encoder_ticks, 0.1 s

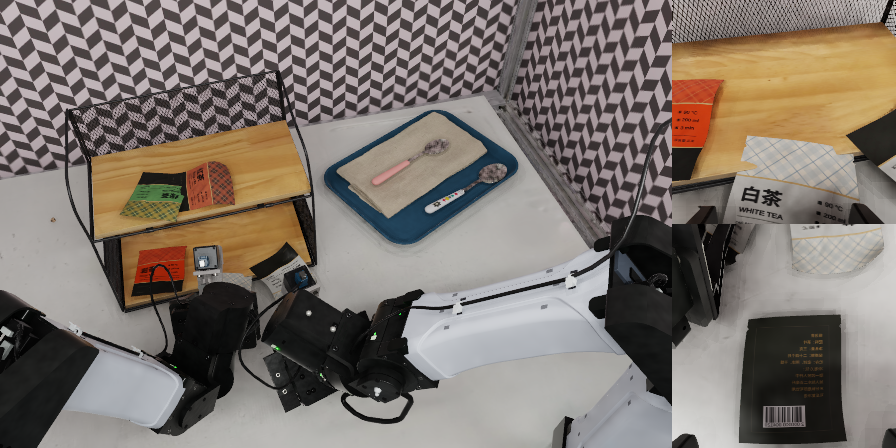R joints 55 88 43 -15 21 36, 243 -63 54, 56 17 -81, 24 -97 -3, 91. L joints -47 116 46 35 -34 -19, 378 42 36, 88 -12 -46, -14 -99 -1, 66. Camera -117 4 745, 63 -17 -76, -26 -96 0
2675,3049,2532,1873,2293,2457,91,1517,3363,2569,2452,1657,1829,66

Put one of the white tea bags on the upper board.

2675,3049,2532,1873,2293,2457,92,1520,3377,2572,2471,1676,1839,91
